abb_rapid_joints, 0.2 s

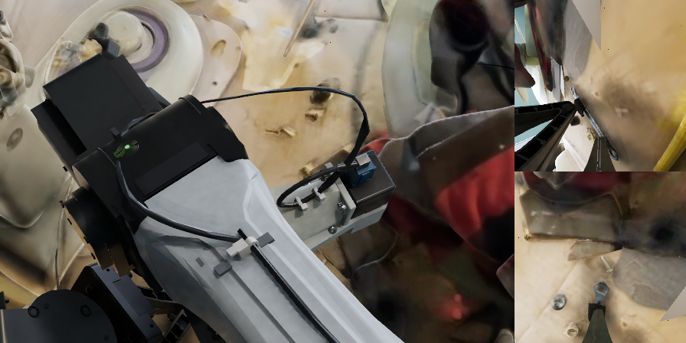R joints 57 133 107 -66 16 98, 274 34 23, 21 -19 -96, -65 -76 1, 0. L joints -53 93 18 36 -18 73, 241 72 13, 68 -41 -61, -55 27 -79, 0. Camera 62 -56 808, 34 14 -93, 39 -92 0
T_ROB_R: MoveAbsJ [57.4,133.4,107.2,-66.4,15.8,98.0], vmax, fine, tool0;
T_ROB_R: g_MoveTo 0.0;
T_ROB_L: MoveAbsJ [-53.4,93.5,18.0,35.6,-17.8,72.7], vmax, fine, tool0;
T_ROB_L: g_MoveTo 0.0;

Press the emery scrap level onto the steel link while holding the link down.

T_ROB_R: MoveAbsJ [57.2,132.7,104.8,-64.5,15.7,97.8], vmax, fine, tool0;
T_ROB_L: MoveAbsJ [-52.9,93.4,18.5,33.6,-16.4,73.2], vmax, fine, tool0;
